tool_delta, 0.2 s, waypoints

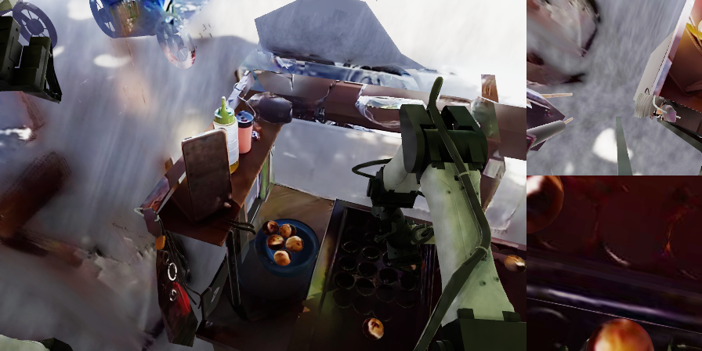R 329 794 521, 48 86 -13, -16 -6 -99, 56. L -295 238 388, -2 88 47, 100 1 2, 92. Camera 542, -2 70 72, 100 3 0

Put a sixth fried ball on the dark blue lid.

R500500500500500500495 L500500500500500500500
